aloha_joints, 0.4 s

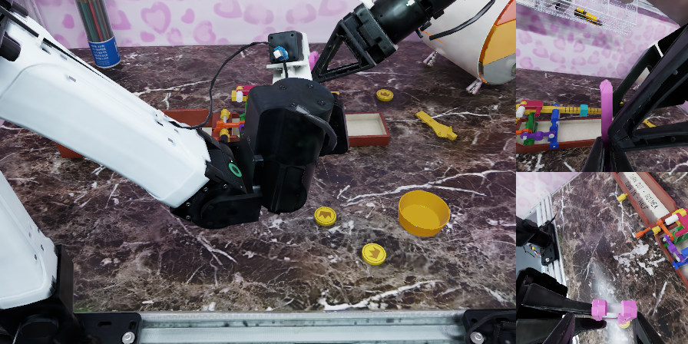R joints 27 91 82 -57 -44 -23, 261 -35 230, -7 75 -66, 85 -30 -44, 47. L joints -75 90 38 43 -58 -22, 241 -21 207, 96 -27 -10, -24 -94 25, 7. Camera -219 45 540, 70 1 -72, 0 -100 -2
[-1.303, 1.563, 0.669, 0.744, -1.008, -0.387, 0.08, 0.476, 1.587, 1.424, -0.988, -0.773, -0.397, 0.51]

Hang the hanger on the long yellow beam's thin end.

[-1.303, 1.563, 0.669, 0.741, -1.008, -0.387, 0.01, 0.493, 1.589, 1.411, -0.928, -0.739, -0.364, 0.51]
